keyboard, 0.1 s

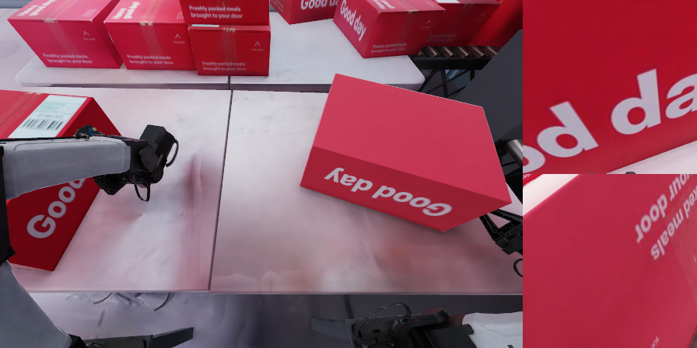R 538 453 203, -44 17 88, 84 44 33, 17. L -398 458 297, -92 34 21, 30 26 92, 18. Camera 555, 3 84 54, 100 -3 0

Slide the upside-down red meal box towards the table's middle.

R> d3 f2 s1 l1 z2
